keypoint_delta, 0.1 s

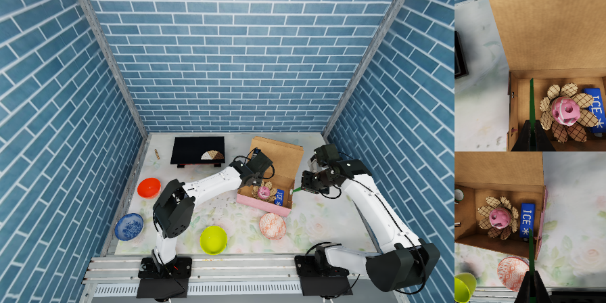R 315 682 384, -18 94 29, 95 24 -18, 5. L 117 726 474, 19 79 59, 95 0 -31, 5. Camera 889, 1 77 64, 100 -1 0

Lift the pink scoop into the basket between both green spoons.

R499500499492495505482494507 L506519502493500502503499499
